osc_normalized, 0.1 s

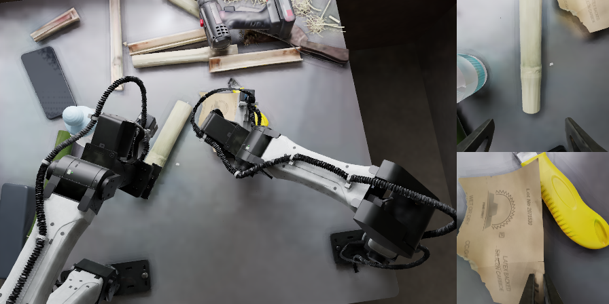R 282 -31 43, 37 3 -93, -20 -97 -11, 9. L 228 188 142, 19 -13 -97, -55 -83 0, 75. Camera 97 18 949, 17 -2 -99, -14 -99 0

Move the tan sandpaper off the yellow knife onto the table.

[0.002, 0.002, 0.006, 0.004, -0.006, -0.004, 0.94, 0.000, 0.000, 0.000, 0.000, 0.000, 0.000, -0.60]
